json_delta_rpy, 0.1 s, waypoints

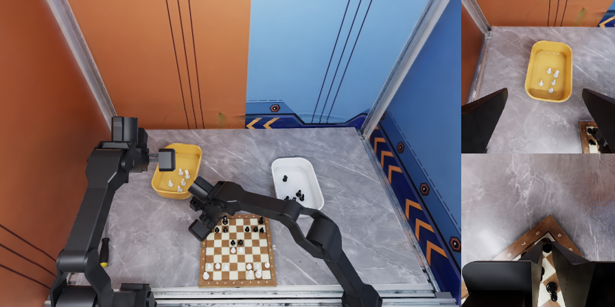R 279 127 46, 20 26 -95, 80 -60 0, 9. L 355 299 282, 65 0 -76, 1 -100 1, 86. Camera -128 55 878, 65 0 -76, 0 -100 0

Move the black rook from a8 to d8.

{"right": {"position": {"x": -0.1, "y": -9.1, "z": 47.6}, "rotation": {"roll": -0.1, "pitch": -0.1, "yaw": -0.3}, "grip": 0.06}, "left": {"position": {"x": 0.1, "y": 0.4, "z": 0.2}, "rotation": {"roll": -0.2, "pitch": 0.1, "yaw": 0.1}}}
